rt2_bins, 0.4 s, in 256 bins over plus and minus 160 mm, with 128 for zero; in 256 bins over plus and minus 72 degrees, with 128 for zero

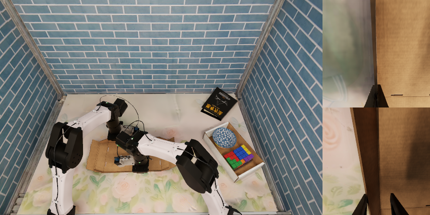R 224 18 46, 1 0 -100, 100 -2 1, 33. L 384 152 34, 0 1 -100, -100 -2 0, 3. Camera -119 -62 895, 64 -1 -77, -1 -100 0

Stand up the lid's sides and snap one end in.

0 163 108 152 127 128 92 179 128 128 128 128 128 128 255
